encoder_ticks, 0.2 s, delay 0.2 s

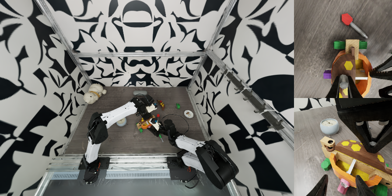R joints 27 72 13 30 -29 -16, 237 -89 81, 45 79 -43, 87 -50 0, 46. L joints -49 123 109 -58 2 10, 310 -65 111, 15 -23 -96, -85 -53 -1, 12. Camera -54 -57 801, 63 -1 -78, -1 -100 1
2351,2870,2194,2392,1713,1871,46,1487,3445,3294,1387,2072,2156,12

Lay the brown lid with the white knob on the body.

2351,2870,2194,2392,1713,1871,46,1490,3451,3299,1385,2077,2159,0
